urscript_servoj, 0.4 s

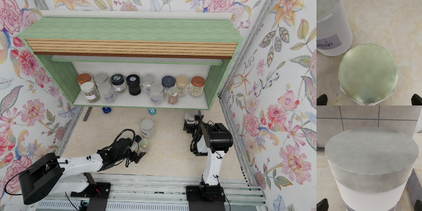R joints 3 118 26 80 0 0, 433 -282 56, 98 6 -21, 6 -100 0, 94. L joints -48 73 20 15 0 0, 223 64 63, 53 -57 -62, -73 -68 0, 94. Camera -116 -58 891, 63 2 -78, 3 -100 0
servoj([0.0473, 2.0656, 0.4600, 1.4047, -0.0057, 0.0022]) # right
rq_move(3) # right
servoj([-0.8300, 1.2717, 0.3456, 0.2637, -0.0026, -0.0017]) # left
rq_move(1) # left

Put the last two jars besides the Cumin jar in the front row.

servoj([0.0538, 2.1472, 0.5616, 1.4108, 0.0095, 0.0037]) # right
rq_move(0) # right
servoj([-0.8304, 1.4046, 0.3643, 0.4377, -0.0003, -0.0048]) # left
rq_move(0) # left
